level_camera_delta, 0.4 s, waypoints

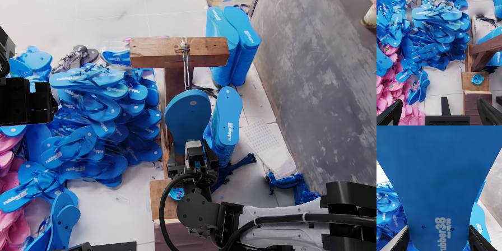R 30 530 222, -13 9 99, 99 -4 14, 70. L -268 371 222, -5 89 45, 99 -1 12, 92. Camera 951, 5 88 46, 100 -5 0

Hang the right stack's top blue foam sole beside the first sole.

R495485511503503494460 L500500500500500500501
